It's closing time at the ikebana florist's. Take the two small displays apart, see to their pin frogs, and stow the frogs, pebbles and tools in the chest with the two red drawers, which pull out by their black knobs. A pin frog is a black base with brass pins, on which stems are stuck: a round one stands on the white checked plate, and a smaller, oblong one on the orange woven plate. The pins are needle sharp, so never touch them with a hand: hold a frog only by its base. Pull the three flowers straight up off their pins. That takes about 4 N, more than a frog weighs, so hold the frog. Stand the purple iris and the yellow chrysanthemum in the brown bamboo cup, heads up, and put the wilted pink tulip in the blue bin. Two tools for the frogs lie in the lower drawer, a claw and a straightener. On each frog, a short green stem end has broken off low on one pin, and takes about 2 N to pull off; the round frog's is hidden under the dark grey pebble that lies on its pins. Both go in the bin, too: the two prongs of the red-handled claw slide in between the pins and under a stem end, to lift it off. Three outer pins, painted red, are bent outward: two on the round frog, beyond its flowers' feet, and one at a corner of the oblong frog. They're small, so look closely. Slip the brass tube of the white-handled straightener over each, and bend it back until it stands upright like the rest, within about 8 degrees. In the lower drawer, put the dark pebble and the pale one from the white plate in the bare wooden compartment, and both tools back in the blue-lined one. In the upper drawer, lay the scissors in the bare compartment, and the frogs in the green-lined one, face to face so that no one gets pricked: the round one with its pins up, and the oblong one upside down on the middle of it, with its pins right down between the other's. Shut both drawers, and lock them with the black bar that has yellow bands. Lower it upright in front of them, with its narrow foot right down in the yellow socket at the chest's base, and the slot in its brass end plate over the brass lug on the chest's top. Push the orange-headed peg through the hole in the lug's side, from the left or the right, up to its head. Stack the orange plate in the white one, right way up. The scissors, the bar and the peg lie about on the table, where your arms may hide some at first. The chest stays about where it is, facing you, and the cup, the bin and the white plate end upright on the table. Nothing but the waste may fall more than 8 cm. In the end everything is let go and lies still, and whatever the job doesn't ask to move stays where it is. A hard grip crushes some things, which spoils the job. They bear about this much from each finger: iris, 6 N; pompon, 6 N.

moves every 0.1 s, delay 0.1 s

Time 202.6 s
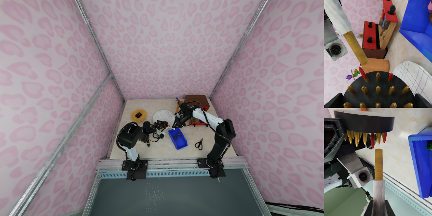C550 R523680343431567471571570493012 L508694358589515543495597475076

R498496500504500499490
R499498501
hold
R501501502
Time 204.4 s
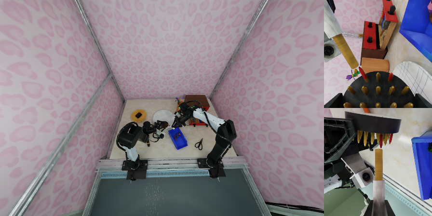C550 R522679343431568474571570496012 L508694358589515543495597475076

R499505504
R499502503
hold
hold
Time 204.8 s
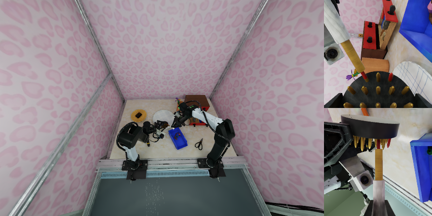C550 R522680344432568473572570496012 L508694358589515543495597475076

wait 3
R498502506500501501490
R495503512501502501490
R491505515504507500490
R489504517507511499490
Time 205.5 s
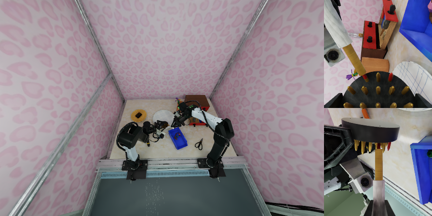C550 R521681346432568474571570496012 L508694358589515543495597475076

R489503513510516498490
R491502509514520497490 L501501498
R492500507517522496490 L502498496500503499490
R492500507518524495490 L502497497501503499490
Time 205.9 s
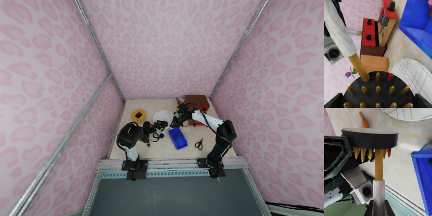C550 R518683346430570485572569492012 L507694359588516545495597474076

R492500509517524496490 L501497498
R492500510517525496490 L501498499
R492500511517525497490 L500498500
R493500512518526497490 L500498500
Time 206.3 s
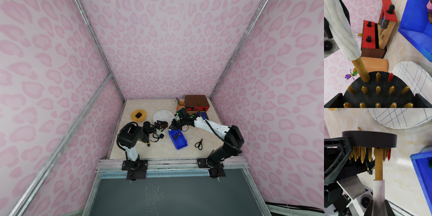C550 R516685344434575506574566489012 L508694358589516543495597474076

R494500512518526498490 L500498500
R494500512518526499490 L501498500
R492502505515521499490 L501498500
R490504498513516499490 L501497500
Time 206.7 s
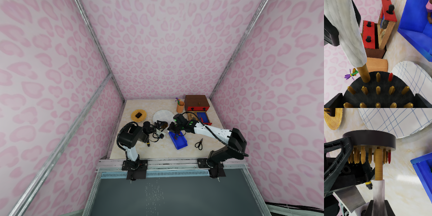C550 R513687342441576527575564485012 L507695358589516543495596474076

R493501498509511500490 L501496500
R496499500506508502490 L500496500
R497498501504505503490 L500496501
R497498500503503503490 L500497501
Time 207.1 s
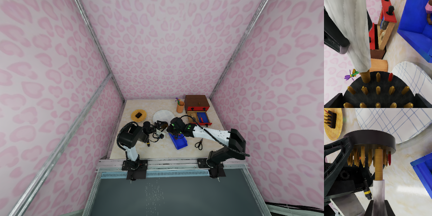C550 R512688342446575538576563483012 L508694358589516542495596474076

R498498500503503503490 L500497501
R500498496499499504490 L500498501
R503497493496495504490 L500498501
R504495488495495503490 L500498501
